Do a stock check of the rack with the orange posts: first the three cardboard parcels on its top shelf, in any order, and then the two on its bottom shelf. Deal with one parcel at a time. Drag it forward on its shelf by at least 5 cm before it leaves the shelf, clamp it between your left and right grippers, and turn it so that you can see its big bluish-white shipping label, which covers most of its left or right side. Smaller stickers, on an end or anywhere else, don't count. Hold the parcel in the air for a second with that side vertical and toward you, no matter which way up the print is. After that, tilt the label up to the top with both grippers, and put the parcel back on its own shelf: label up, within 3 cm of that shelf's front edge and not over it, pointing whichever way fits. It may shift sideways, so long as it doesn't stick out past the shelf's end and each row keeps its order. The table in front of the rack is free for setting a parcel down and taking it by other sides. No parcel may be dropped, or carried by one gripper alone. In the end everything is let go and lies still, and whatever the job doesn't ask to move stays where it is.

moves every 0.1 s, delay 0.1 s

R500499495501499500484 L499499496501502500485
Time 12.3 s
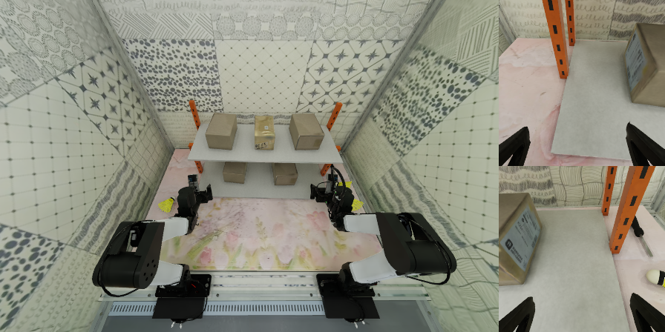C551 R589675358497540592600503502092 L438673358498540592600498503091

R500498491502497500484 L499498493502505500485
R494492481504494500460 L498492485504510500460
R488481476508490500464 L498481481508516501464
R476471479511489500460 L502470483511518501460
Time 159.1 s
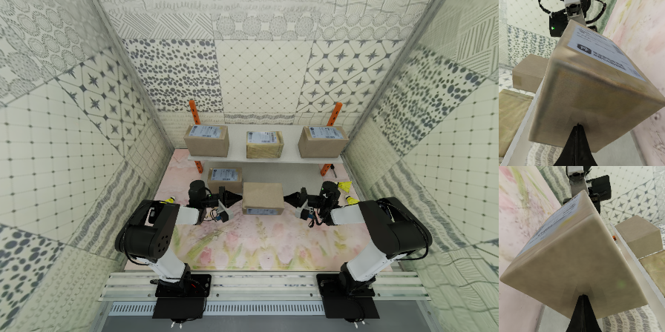C551 R536662331401510514498412548000 L493659333599508515497594466000

R494488497503494503500 L507490496505507497500
R494492498502496502500 L508495496504505499500
R494494499502498501500 L508499495503504499500
R494494498 L508499495503504500500
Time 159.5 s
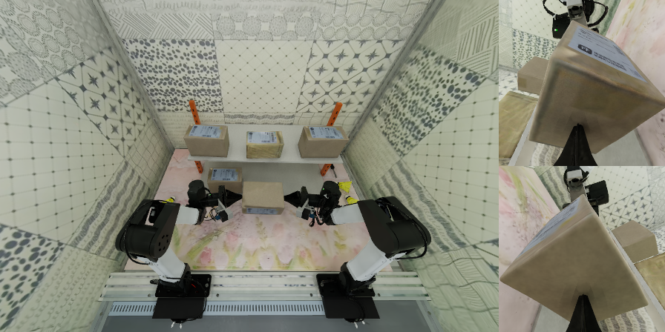C551 R536661331401508512499412547000 L493658333599506514499595468000

R493495499 L508500495503504500500
R493495499 L508500495503504500500
R493495499 L508500495503504500500
R493494498 L508500494503504500500
R493494499 L508500494503504500500
R493495498 L508500494503504500500
R493495498 L508500494503504500500
R493495498 L508500494503504500500
R493495498 L508500494503504500500
R493494498 L508500494503504500500
R493495498 L508500494503504500500
R493495498 L508500494503504500500
R493495498 L508499494503504500500
R493494498 L508500494503504500500
R493494497502497501500 L509498494503505499500
R493493496502496501500 L509497494503506499500
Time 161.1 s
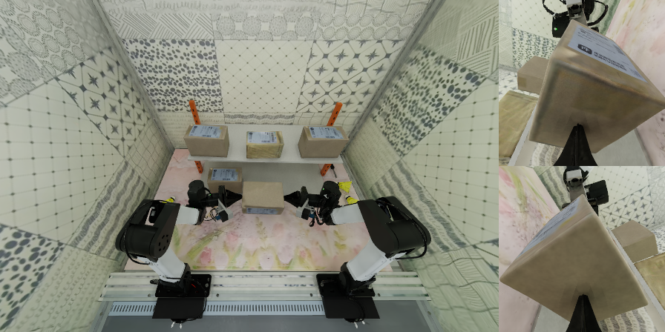C551 R536661331401508512499412547000 L493658333599506515499595468000

R494496493497495501500 L512497494499506499500
R494498490492495502500 L515498494495506498500
R496502489483495502500 L516500493488505497500
R497506488476496502500 L517503492483504497500
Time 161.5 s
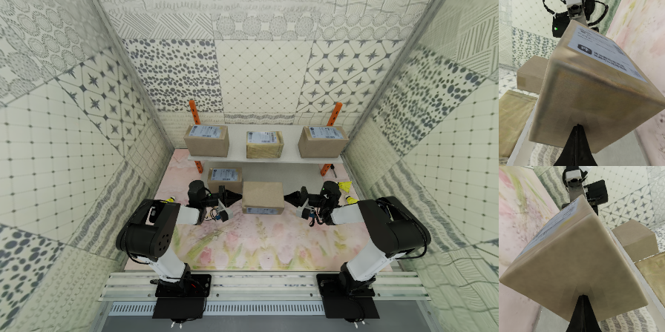C551 R536661331401508512499413549000 L493658333599506515499594465000

R499508488472496503500 L518504492478504497500
R499509487469497503500 L518505491475503496500
R500507488468497503500 L519505491473503496500
R500504489469498503500 L519504491473502495500
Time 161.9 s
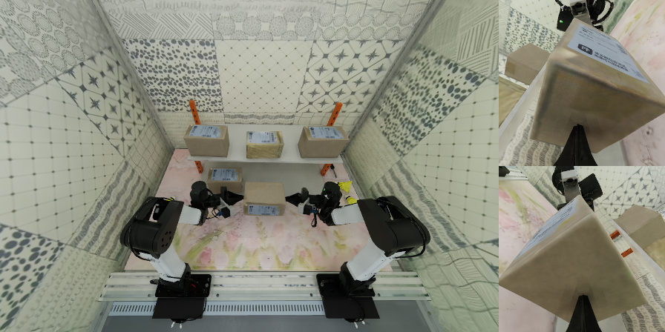C551 R538662330401508513504429571000 L495661334598507516503581442000

R501502491470499503500 L520502492473502495500
R502500490471499504500 L521501492474502495500
R503500492471501504500 L522500493475502495500
R503500493471502504500 L523499493476502494500
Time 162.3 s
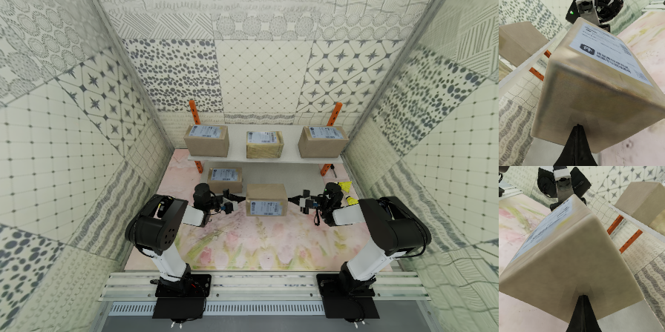C551 R540664331402509516510451587000 L498663334598508518509562422000

R504501495472503504500 L524497496477501494500
R505501497472504503500 L525494498478501493500
R506502497472504504500 L527491500479500492500
R506502496472504504500 L529488502480500492500
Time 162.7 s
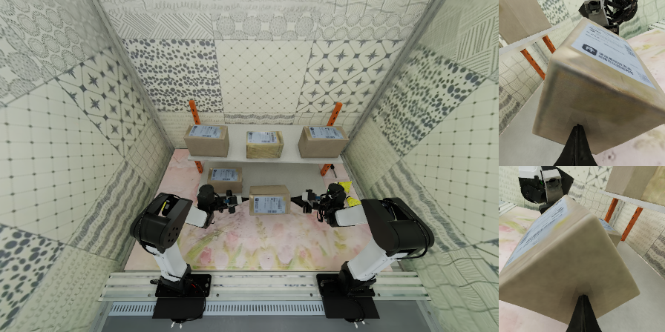C551 R543665332403510521517472595000 L501665334597510521515541410000

R507500498473504505500 L530487504481499491500
R507498499473503506500 L531485506482498491500
R507497500474503506500 L532486508482497491500
R507496501474503507500 L532487509481496491500
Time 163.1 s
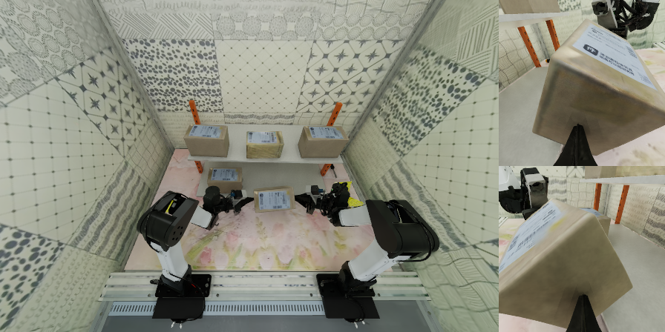C551 R549666335405512529528497596000 L506668336596512524523514404000

R508498502474504507500 L534487512482495491500
R508501503474504508500 L535488514482495491500
R509503504474505508500 L537487518483493490500
R510504506474506509500 L538486521484492490500
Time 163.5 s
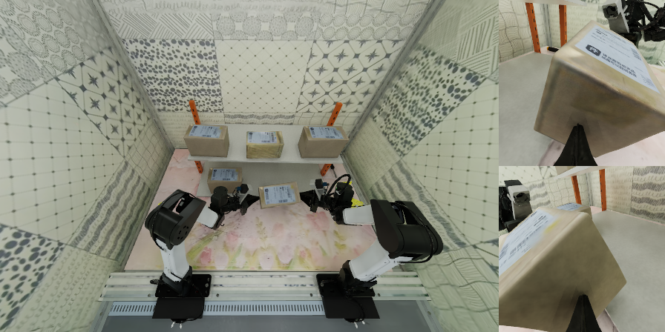C551 R555667340409516538541520589000 L513670339594514530532489406000

R511502512476507510500 L540486526485491489500
R512501517479507510500 L542486529486490489500
R511503523481508510500 L542487533488490490500
R509505526483508509500 L542487534490491491500
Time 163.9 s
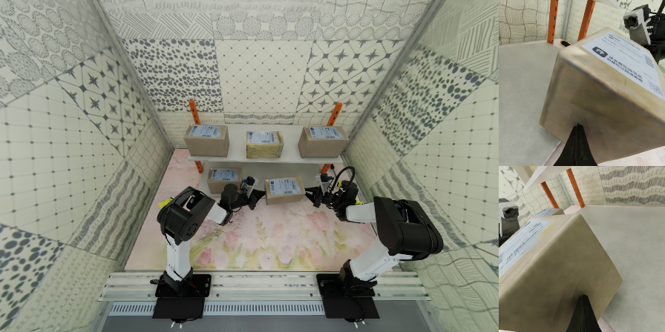C551 R563668348415519550553539575000 L521672348590517541544469416000

R504505520487505508500 L537486527494494492500
R501506521490504507500 L536489527497496493500
R500508524492504506500 L536493526499497494500
R498505520495502505500 L534491519501500495500
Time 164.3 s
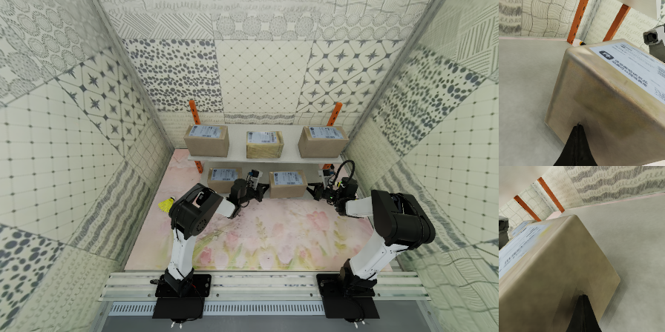C551 R568672358422523559561551561000 L526675360583521552556459428000

R494509510496499505500 L531489510505503495500
R490513501497497505500 L528486504508505494500
R489516496497496504500 L525488502509506495500
R488517493497496504500 L523493499509506496500
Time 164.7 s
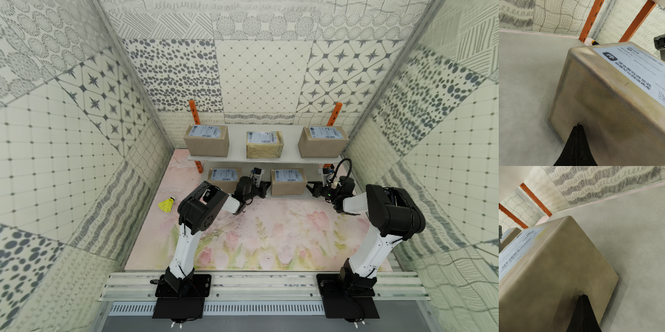C551 R571678363427526563565555553000 L529680366579524556560457433000

R491508494499495504500 L513496497506506497500
R494506494499495503500 L506500497504505498500
R496506493498495503500 L502503496503505499500
R500505495499496502500 L498503497503504499500
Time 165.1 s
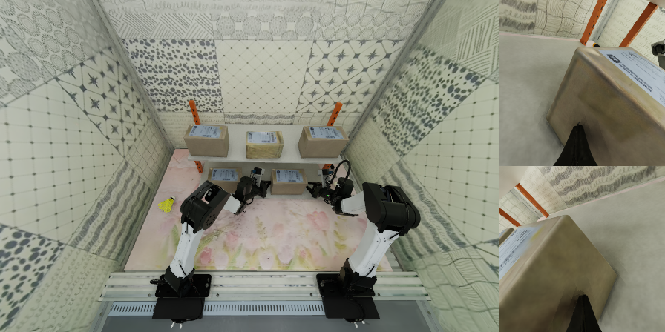C551 R571679364427525564565555552000 L529680368579522557561458433000

R504504497499497502500 L495504498503503499500
R506504498 L493504500502502500500
R509503499500499501500 L492504501
R510502500 L490503504
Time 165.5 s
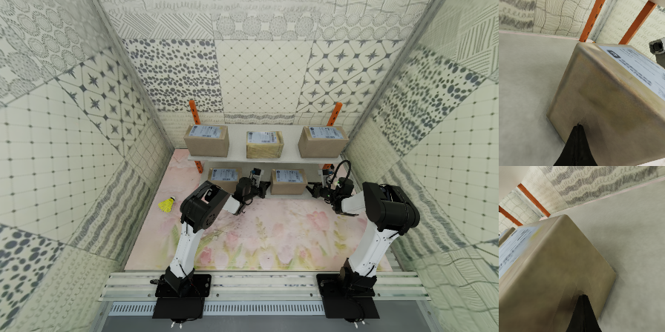C551 R572680364426524563564556553000 L528681366580522556560457432000

R509502500 L491502504503500500500
R511502500 L490501505503499500500
R513502501500501499500 L487501506503499500500
R514503501 L487500507504498500500
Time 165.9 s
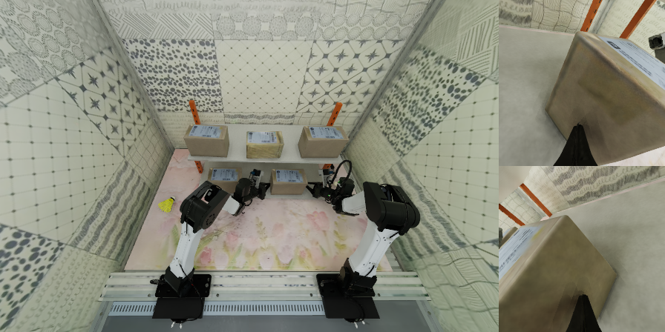C551 R572679364425523562563556554000 L528682365580524555559456432000

R512503501 L489498508504499500500
R510501501 L492496507505499499500
R508501501 L494495507505499499500
R508501501 L494495507505499499500
